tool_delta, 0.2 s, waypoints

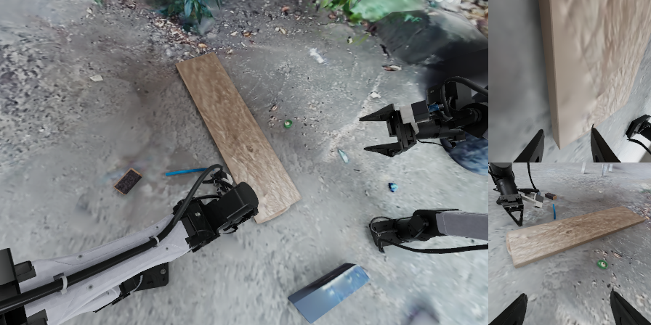R 365 449 259, -93 35 4, 2 -8 100, 79. L 58 587 81, 51 82 26, 73 -57 39, 43. Camera 632, 7 93 35, 100 -8 0

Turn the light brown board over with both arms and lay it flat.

R479488534510496503501 L498486496495500500489
